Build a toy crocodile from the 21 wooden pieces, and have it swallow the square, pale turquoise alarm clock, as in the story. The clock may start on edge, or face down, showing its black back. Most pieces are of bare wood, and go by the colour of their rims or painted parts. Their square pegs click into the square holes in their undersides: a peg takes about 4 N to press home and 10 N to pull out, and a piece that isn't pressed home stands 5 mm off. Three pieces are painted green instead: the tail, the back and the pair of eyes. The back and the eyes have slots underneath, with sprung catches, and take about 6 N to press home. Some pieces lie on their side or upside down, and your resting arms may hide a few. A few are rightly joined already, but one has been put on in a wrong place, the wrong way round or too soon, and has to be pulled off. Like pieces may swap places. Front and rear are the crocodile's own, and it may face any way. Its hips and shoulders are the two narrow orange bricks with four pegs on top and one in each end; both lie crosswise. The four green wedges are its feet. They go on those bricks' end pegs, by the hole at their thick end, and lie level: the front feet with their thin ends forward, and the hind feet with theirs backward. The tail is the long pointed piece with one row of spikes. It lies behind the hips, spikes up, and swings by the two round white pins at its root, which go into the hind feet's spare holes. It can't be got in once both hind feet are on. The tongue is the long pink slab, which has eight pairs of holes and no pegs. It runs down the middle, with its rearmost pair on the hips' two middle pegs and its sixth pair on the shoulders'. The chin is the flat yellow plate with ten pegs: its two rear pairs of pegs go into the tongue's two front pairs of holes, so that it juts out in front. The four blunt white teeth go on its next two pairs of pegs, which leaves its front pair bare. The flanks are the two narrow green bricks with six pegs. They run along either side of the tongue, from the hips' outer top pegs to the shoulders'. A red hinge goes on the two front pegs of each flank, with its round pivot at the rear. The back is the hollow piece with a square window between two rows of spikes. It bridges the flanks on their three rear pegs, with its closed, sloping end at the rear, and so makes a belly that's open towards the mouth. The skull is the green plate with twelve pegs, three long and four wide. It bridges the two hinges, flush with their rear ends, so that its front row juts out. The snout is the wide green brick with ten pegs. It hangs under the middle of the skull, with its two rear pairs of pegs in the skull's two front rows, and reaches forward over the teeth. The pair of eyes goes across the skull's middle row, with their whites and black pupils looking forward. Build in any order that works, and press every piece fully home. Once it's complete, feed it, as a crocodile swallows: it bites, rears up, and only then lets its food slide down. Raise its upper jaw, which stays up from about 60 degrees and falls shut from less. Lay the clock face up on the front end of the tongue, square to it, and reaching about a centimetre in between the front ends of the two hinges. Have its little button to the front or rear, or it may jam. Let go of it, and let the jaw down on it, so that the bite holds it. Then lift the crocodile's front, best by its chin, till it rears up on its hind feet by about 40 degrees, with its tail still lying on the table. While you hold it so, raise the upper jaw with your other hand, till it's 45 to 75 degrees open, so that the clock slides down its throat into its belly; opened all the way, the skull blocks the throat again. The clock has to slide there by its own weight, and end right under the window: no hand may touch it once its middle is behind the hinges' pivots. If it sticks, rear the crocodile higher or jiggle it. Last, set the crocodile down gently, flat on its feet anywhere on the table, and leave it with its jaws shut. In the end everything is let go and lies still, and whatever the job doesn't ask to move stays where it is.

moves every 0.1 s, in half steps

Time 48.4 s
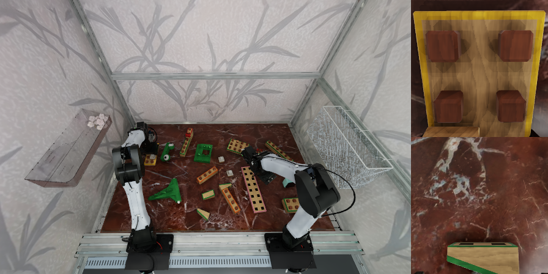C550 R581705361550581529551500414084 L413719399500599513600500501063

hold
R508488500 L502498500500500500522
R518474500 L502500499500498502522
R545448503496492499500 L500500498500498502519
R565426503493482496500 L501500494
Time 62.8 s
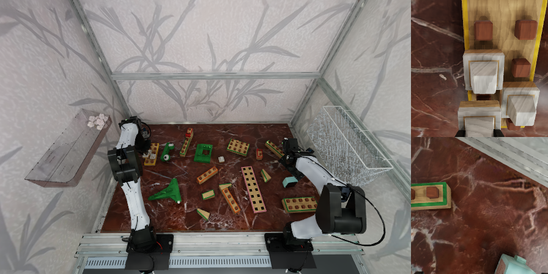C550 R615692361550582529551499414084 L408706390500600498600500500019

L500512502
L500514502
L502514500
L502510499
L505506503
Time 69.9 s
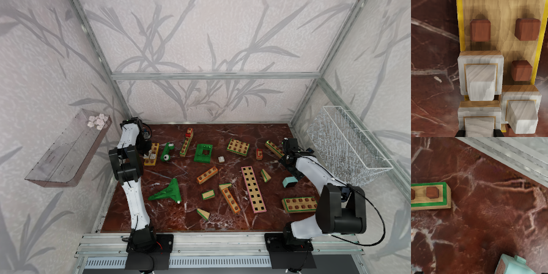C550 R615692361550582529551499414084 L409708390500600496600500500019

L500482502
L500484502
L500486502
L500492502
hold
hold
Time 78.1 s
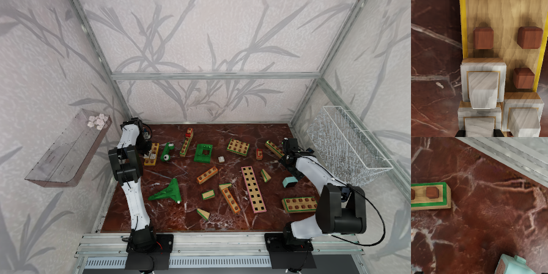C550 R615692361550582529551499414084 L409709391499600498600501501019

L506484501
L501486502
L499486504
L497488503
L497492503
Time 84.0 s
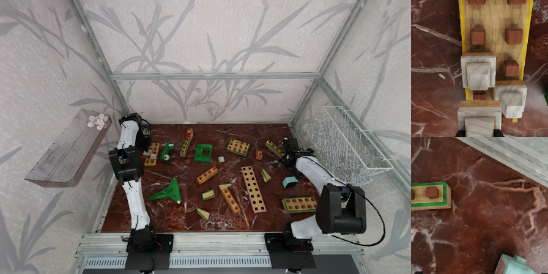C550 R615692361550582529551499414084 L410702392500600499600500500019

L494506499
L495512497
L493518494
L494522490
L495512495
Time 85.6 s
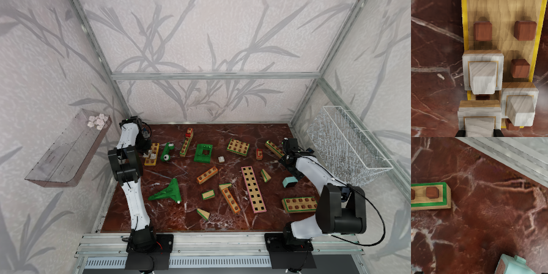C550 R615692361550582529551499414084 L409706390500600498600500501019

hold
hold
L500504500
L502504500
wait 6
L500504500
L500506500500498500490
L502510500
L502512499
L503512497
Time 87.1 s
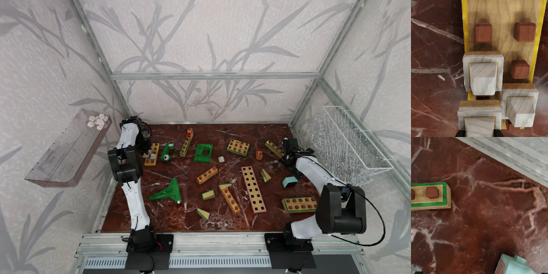C550 R615692361550582529551499414084 L409706390500600498600500501019

L503508497
L502504499
hold
hold
hold
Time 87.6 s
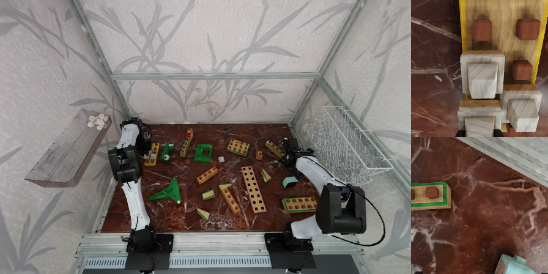C550 R615692361550582529551499414084 L409708390500600497600500501019

L500494500
L500494500
L500494500
L500492500
L500492500
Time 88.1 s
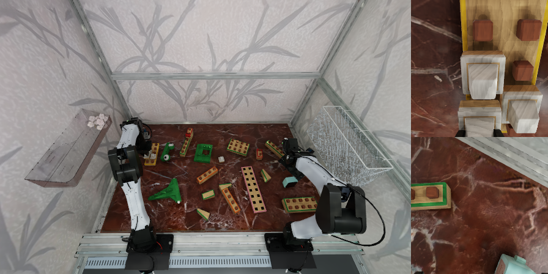C550 R615692361550582529551499414084 L409708390500600498600500502019

L500494500
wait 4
L500504502
L499506504
L499510504
L500514502
L501512502
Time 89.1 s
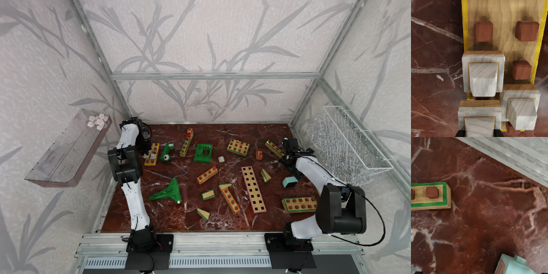C550 R615692361550582529551499414084 L409707390500600499600500502019

L502512500
L505508505
L508508508
L511506513500500498490
L515506516
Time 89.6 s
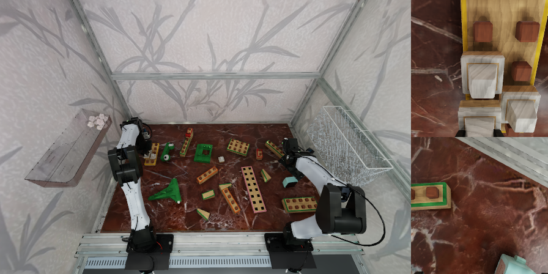C550 R615692361550582529551499414084 L409707390500600499600500503019

L514506518
L513510515500502498490
L510516511
L509522506
L507524506
L507528504
L507528504
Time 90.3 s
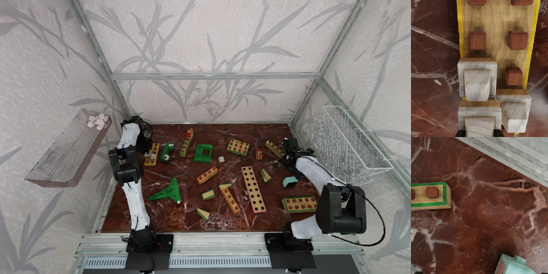C550 R615692361550582529551499414084 L410706392499600501600501502019

L508528502495502497490
L508528500495502497490
L508532500493502496490
L509534498493502496490
L509534498493502496490
L505532497493500496490
L501530494495500497490
L498528491492500498490
L495524488492500498490
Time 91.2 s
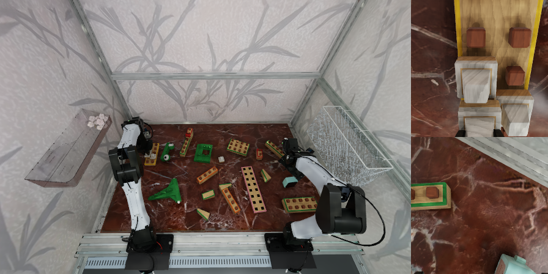C550 R615692361550582529551499414084 L410707391499600500600501502019

L497516495
L497516497
L497516497
L497516497
L497516495
L497516497
L497516497
L497516497
L499514498
L499514498
L501510496
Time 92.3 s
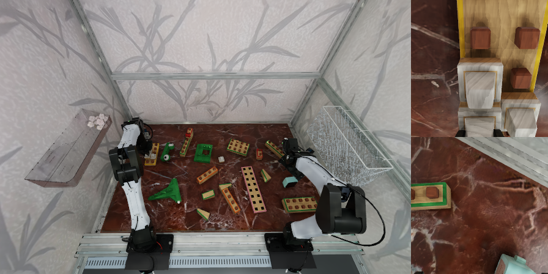C550 R615692361550582529551499414084 L410709391500600498600500503019

L502504499
L502502499
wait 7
L504520493496500499490
L505540487492500498490
L505556479486500497490
L507572471481500495490
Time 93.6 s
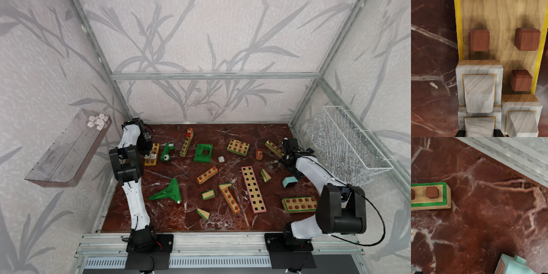C550 R615692361550582529551499414084 L410710391500600498600500502019

L510590459475500494490
L512606449469500492490
L512606449469500492490
L511594453471500493490
L508568467481500495490
L506542483490500498490
L504522493496500499490
L501502502504500501490
L501504502
L501504502
L501504502
L501504502
L501504502
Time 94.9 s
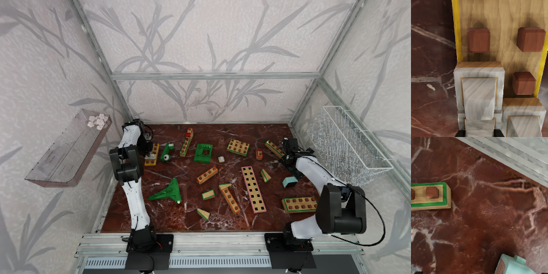C550 R615692361550581529551499414084 L410711390500600497600500502019

L501504502
L501504502
L500504502
hold
hold
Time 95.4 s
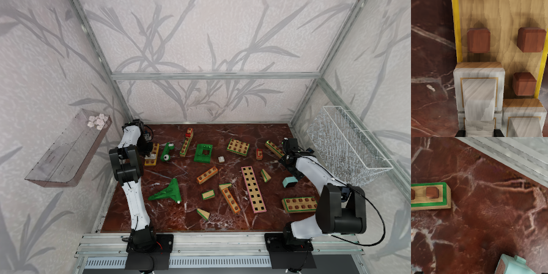C550 R615692361550581529551499414084 L410711390500600498600500502019

hold
hold
hold
hold
L500496498500500500514
L500492498500500500511
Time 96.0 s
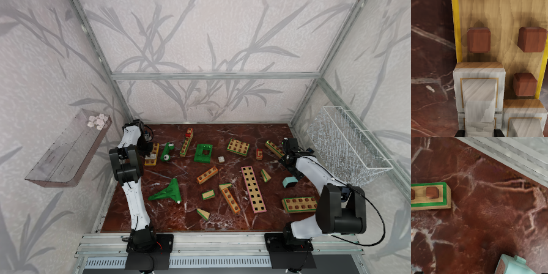C550 R615692361550581529551499414084 L410712390500600498600500502025

L500482500500500500509
L500468502
L502446500
L502426500
L504424517510500500513
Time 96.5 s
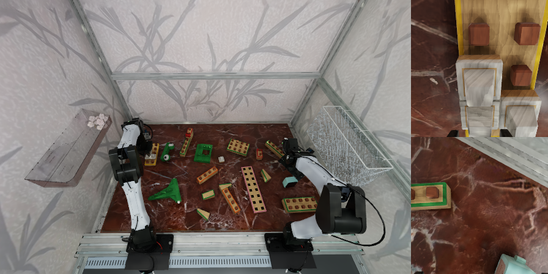C550 R615692361550581529551499414084 L410708390500600498600500502032

L504430528516498502513
L509450537522498501526
L513464546528498503520
L517474549531500501528
L519478548533500502518
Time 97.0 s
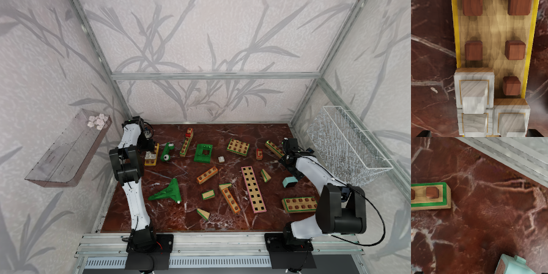C550 R615692361550581529551499414084 L411708394499600503600500502073

L516478543531500501516
L511478538526500502508
L507474531520500501505
L507474522516500502500
L506468518514498501500
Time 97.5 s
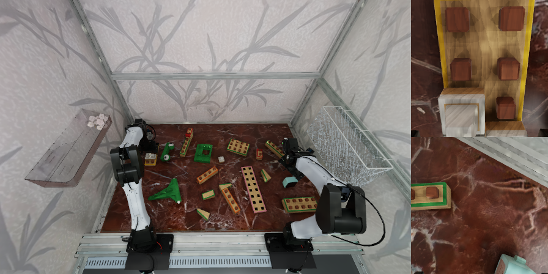C550 R615692361550581529551499414084 L413713395500600508600500502085

L504464517512498501500
L504456519514498501500
L503454521514500501500
L503454521514500501500
L504454519514500501500
L504456519514500501500
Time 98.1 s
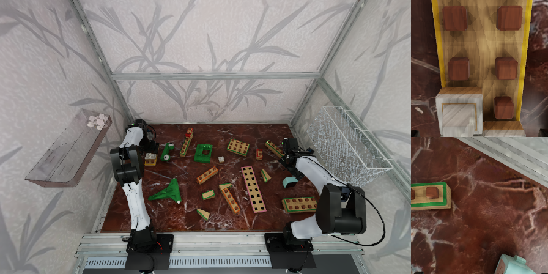C550 R615692361550581529551499414084 L413711395500600509600500502085

L502464517512500501500
L499478514508500502500
L498496508
L500506502
L500508498
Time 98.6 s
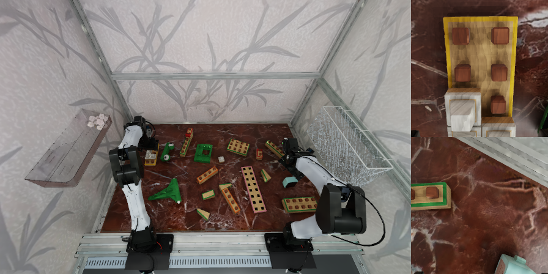C550 R615692361550581529551499414084 L413707398499599515600501502085

L500508498
L499508498
L499508498
L499508498
L499508498
L499508498
L499508498
L497516505500500500500
L497526514504500501500
L497542514
L500560510
L500570502
L500570498494500499500
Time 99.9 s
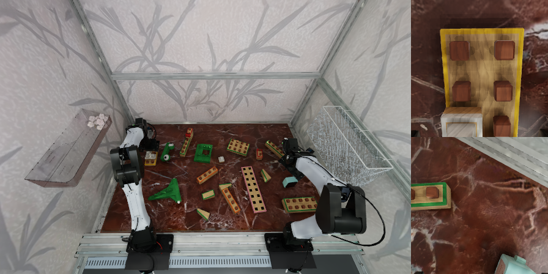C550 R615692361550581529551499414084 L413713400498598517600501502085

L502558492492500498500
L502546490492500498500
L502534490494500499500
L502528490494500499500
L502524492494500499500
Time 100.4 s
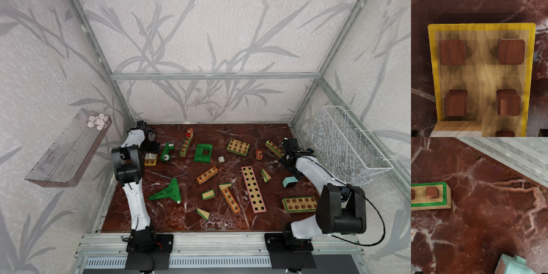C550 R615692361550581529551499414084 L413717400499599516600501502085

L502522492494500499500
L502524490494500499500
L502522490494500499500
L502520492
L501514494
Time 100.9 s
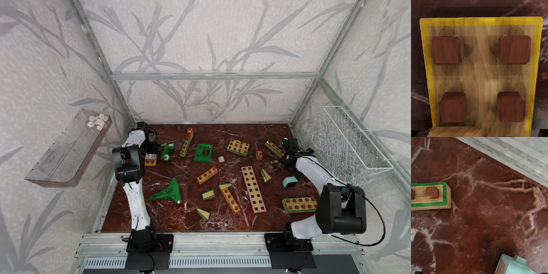C550 R615692361550581529551499414084 L413719399499599515600501502085

L501506496
hold
hold
hold
L500498500500500500460
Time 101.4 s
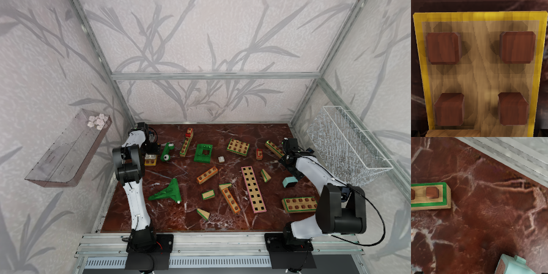C550 R615692361550581529551499414084 L413720399499599514600501502076

L502498500500500500460
L500498500500500500460
L500498500500500500460
L500498500500500500460
L500498500500500500460
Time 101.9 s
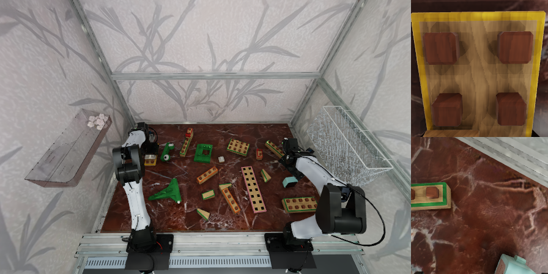C550 R615692361550581529551499414084 L413720399499599514600500502063

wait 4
L500488500
L500478500
L498462489
L496446483
L489440454508504502490
L480436429514506503490
L476442395514508503490
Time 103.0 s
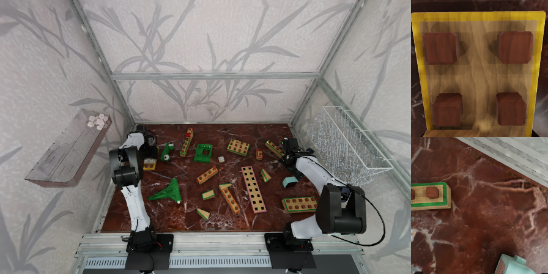C550 R616692361550581529551499414084 L414717387500600509600500501063

L465450389517508504490
L463462380516508504490
L469472373514510503490
L473476372512512503490
L476480371510514500490
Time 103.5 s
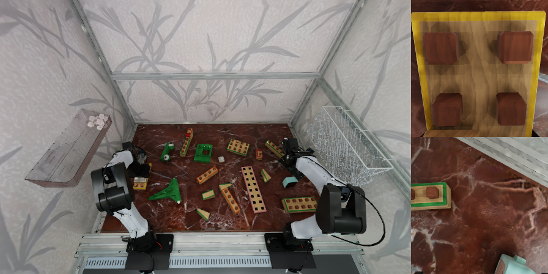C550 R616692361550581529551499414084 L410714359500600509600500500063

L478482371510514500490
L479484367508516500490
L480488372510514502490
L480490378510512502490
L482500405510508502490
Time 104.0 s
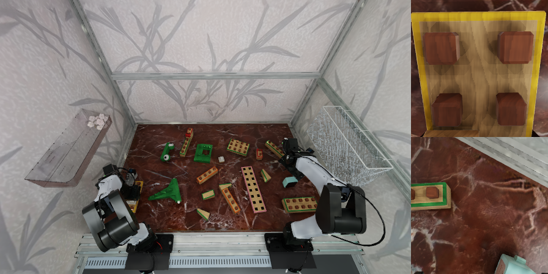C550 R616692361550581529551499414084 L404713327499599511600501500063

L484508430508504502490
L494514464506504499490
L501514486506502499490
L499504504508502500490
L498496510508502502490
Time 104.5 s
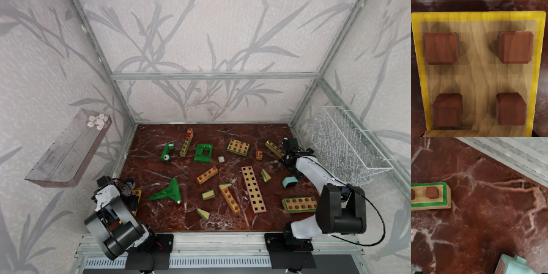C550 R616692361550581529551499414084 L404717319501600509600499501063

L495492511510502502490
L496492509508502502490
L496494509508502500490
L498494510508502500490
L498494508508502502490
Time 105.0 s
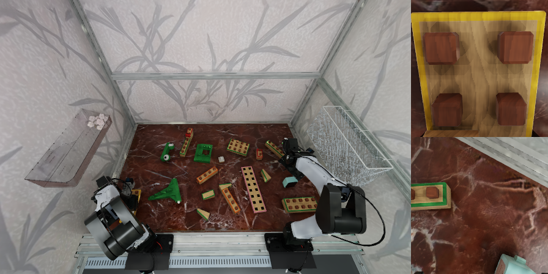C550 R616692361550581529551499414084 L404716319501599511600499501063

L499494506
L499496504
hold
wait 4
L498506501
L493510502
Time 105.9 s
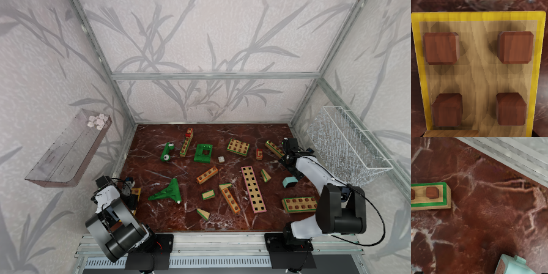C550 R616692361550581529551499414084 L403716320500599514600500500063

L496516501
L498522500
L503518497499500498490
L503512497
L500504498
